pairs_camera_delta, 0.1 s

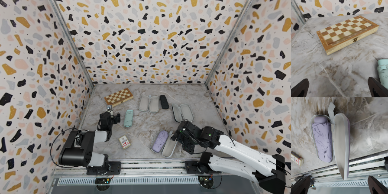R 196 279 726, -32 46 83, 78 62 -4, 91. L -258 127 918, -10 -40 91, 99 -1 11, 94. Camera 870, 1 -64 -77

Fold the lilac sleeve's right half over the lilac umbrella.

R: position x=-5 y=+4 z=+11 rotation rx=+0.3 ry=-0.2 rz=+0.6 grip=+1
